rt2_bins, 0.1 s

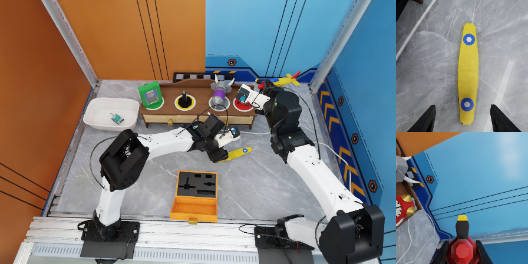R 413 -218 337, 99 8 -12, 14 -31 94, 30. L 316 -93 58, 22 -49 -84, -92 -40 -1, 64. Camera -134 -26 905, 54 4 -84, 4 -100 -2

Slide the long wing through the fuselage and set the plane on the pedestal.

0 128 129 129 129 127 128 255 128 128 128 128 128 128 82
